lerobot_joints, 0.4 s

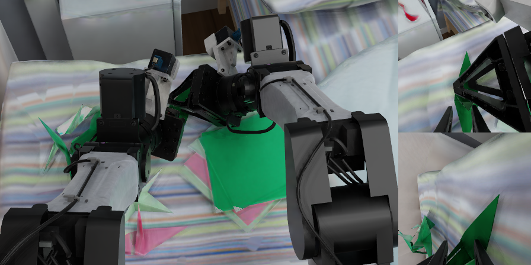R joints -5 138 99 -21 -45 26, 547 -65 25, 40 68 -61, -12 -62 -77, 33. L joints -15 124 76 3 14 13, 520 -35 41, 61 -40 -68, -55 -84 0, 25. Camera 63 13 810, 47 -11 -87, -22 -98 0
{"right_j1.pos": -4.6, "right_j2.pos": 138.3, "right_j3.pos": 98.6, "right_j4.pos": -21.1, "right_j5.pos": -45.2, "right_j6.pos": 25.6, "right_grip.pos": 35, "left_j1.pos": -14.6, "left_j2.pos": 124.0, "left_j3.pos": 76.4, "left_j4.pos": 2.8, "left_j5.pos": 13.7, "left_j6.pos": 13.0, "left_grip.pos": 26}

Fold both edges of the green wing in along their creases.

{"right_j1.pos": -4.6, "right_j2.pos": 138.2, "right_j3.pos": 97.8, "right_j4.pos": -22.4, "right_j5.pos": -45.0, "right_j6.pos": 25.5, "right_grip.pos": 35, "left_j1.pos": -15.3, "left_j2.pos": 126.6, "left_j3.pos": 79.8, "left_j4.pos": -0.8, "left_j5.pos": 13.1, "left_j6.pos": 12.8, "left_grip.pos": 26}
